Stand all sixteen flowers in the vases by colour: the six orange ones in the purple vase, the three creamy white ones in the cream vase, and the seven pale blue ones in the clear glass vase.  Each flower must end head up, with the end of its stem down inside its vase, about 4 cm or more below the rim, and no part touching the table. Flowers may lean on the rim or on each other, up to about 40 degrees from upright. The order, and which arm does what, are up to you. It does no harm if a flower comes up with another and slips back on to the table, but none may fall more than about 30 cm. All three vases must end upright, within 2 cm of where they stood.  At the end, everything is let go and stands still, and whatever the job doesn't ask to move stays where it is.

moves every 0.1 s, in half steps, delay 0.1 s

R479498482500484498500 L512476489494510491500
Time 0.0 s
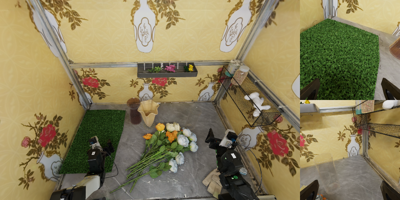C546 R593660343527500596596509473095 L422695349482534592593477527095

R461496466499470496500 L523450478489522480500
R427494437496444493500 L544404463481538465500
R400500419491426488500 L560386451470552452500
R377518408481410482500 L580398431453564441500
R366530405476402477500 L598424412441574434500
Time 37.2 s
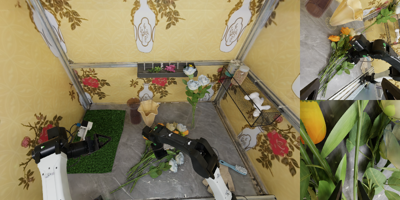C546 R512709329510598484541481411023 L448644325573546551559420488095

R514490488499500494500
R514490488499500494500
R514490490499498494500
R514490490
R514490490
R514490490
R523496484496498493500
R531502476496498491500
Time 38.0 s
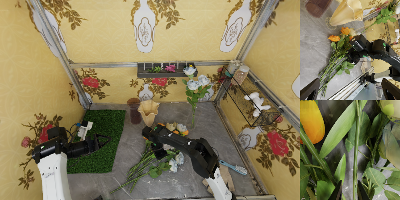C546 R512709329510598484541481411023 L448644325573546551559420488095

R529512476496498491500
R519518485499498494500
R509522494
R504524499
R506522499
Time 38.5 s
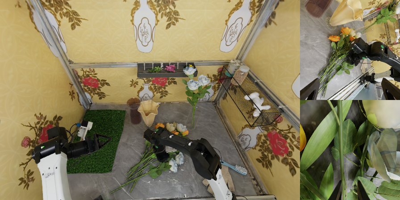C546 R515711326513597482540478411023 L448644325573546551559420488095

R505520497
R505514497499498496477
R504510499501498496477
R506510499499498496493
R506510499
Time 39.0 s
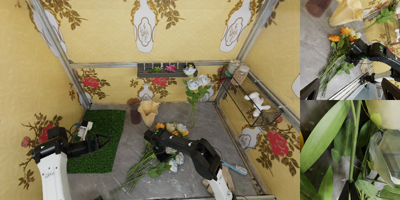C546 R515713326512598482541479411004 L448644325573546551559420488095

R506510499
R506510499
R506510499
R506510499
R506508499
R504508499
R504508499
R504508499
R504508499
R504508499
R504508499
R504508499
R504508499
R504508499
R504508499
R504508499
R507480502502496491497
R510452506505496486497
R514414509507494480497
R521384511509494477497
R527362510523492486497
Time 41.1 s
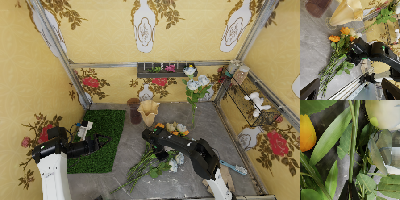C546 R515708327519597486543480412004 L448644325573546551559420488095

R537356508535490492497
R548340505554484493497
R549310515573480497497
R561296524585482496497
R572298536591488492497
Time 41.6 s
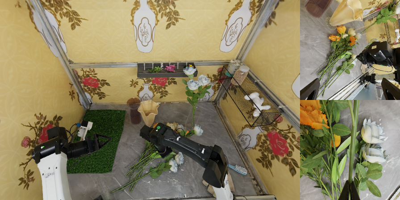C546 R519682329524595517553502415004 L448644325573546551559420488095

R583318544583488486497
R583332546576488482497
R583340544559474471497
R579342538546462462497
R584330539542464459497
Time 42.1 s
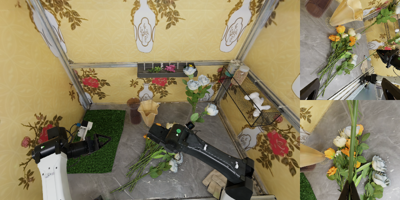C546 R530653335528576559567529431004 L448644325573546551559420488095

R588312542544470459497
R602306549544480459497
R611308551539488458497
R616318554529492460497
R617326558522492462497
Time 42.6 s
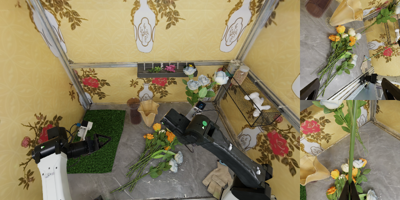C546 R544625345533553578584521450004 L448644325573546551559420488095

R613346565533472465497
R604366574543452467497
R593362578557430474497
R573306589583410492497
R538302614585410496497
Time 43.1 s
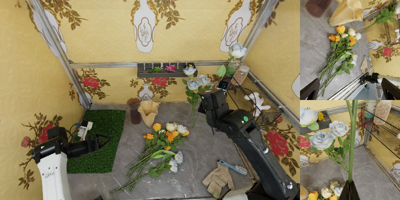C546 R572610358532539586593505463004 L448644325573546551559420488095

R504324629578412491497
R450370627557426490497
R436408616539442493497
R442420576530458497497
R461412544529472501497
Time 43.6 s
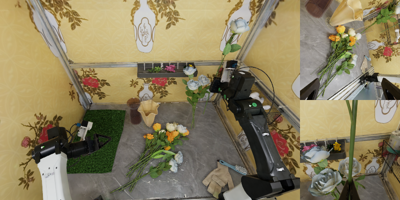C546 R579600387502521598600506496004 L448644325573546551559420488095

R477404508532480503497
R488408486530486505497
R494420477526490506497
R496420476524492506497
R498420476526492506497
